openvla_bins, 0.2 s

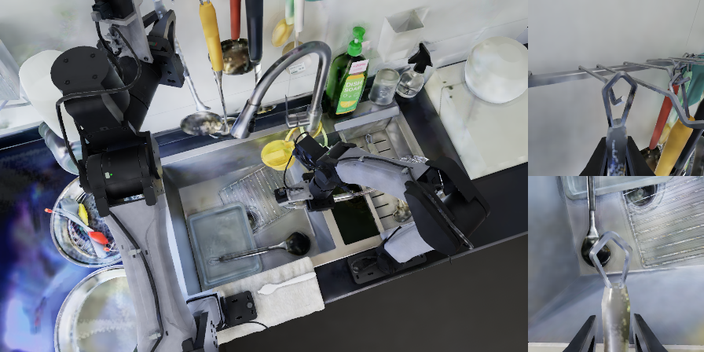R 126 76 925, -16 47 87, -18 -88 44, 34. L -144 -226 479, 24 -91 34, 97 21 -12, 16. Camera 908, 0 -34 -94

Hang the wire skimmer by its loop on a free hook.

127 128 128 128 127 129 0 127 128 133 128 128 128 0
